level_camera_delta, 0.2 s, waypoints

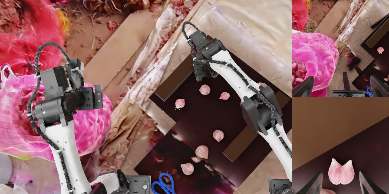R 3 1262 423, -7 100 2, 97 6 24, 60. L -368 957 278, 1 91 42, 100 0 -2, 94. Camera 1280, -18 95 26, 98 19 0

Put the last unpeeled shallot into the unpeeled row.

R504468495500500499501 L500500500
